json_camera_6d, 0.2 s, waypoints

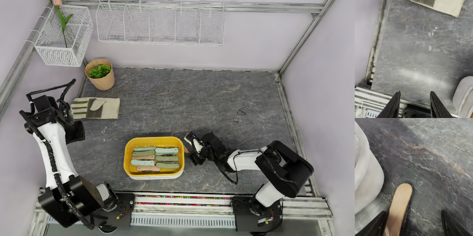R 67 149 972, -58 -3 81, 61 -68 41, 74. L -392 74 799, -9 26 96, 96 -24 16, 40. Camera 936, 2 -48 -88
{"right": {"position": [0.067, 0.149, 0.972], "rotation": [-0.542, -0.730, -0.416, 0.607, -0.682, 0.407], "gripper": 0.074}, "left": {"position": [-0.392, 0.074, 0.799], "rotation": [-0.276, -0.934, 0.227, 0.957, -0.244, 0.157], "gripper": 0.040}}

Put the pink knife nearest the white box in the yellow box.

{"right": {"position": [0.063, 0.147, 0.970], "rotation": [-0.544, -0.727, -0.418, 0.608, -0.685, 0.400], "gripper": 0.032}, "left": {"position": [-0.392, 0.074, 0.799], "rotation": [-0.276, -0.934, 0.226, 0.957, -0.244, 0.157], "gripper": 0.040}}
